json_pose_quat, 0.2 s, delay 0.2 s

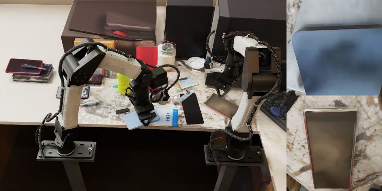R 250 -304 105, 0 0 -100, 79 -62 0, 93. L 170 35 25, 2 0 -100, -91 -41 -2, 93. Camera -661 4 1019, 69 2 -73, 3 -100 0
{"right": {"position": [0.250, -0.304, 0.105], "rotation": [0.000, -0.899, -0.438, -0.003], "gripper": 0.093}, "left": {"position": [0.170, 0.035, 0.025], "rotation": [0.004, -0.838, 0.545, -0.011], "gripper": 0.093}}

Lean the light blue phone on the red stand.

{"right": {"position": [0.246, -0.304, 0.112], "rotation": [-0.001, -0.899, -0.438, -0.005], "gripper": 0.094}, "left": {"position": [0.168, 0.037, 0.017], "rotation": [-0.002, -0.839, 0.544, -0.008], "gripper": 0.094}}
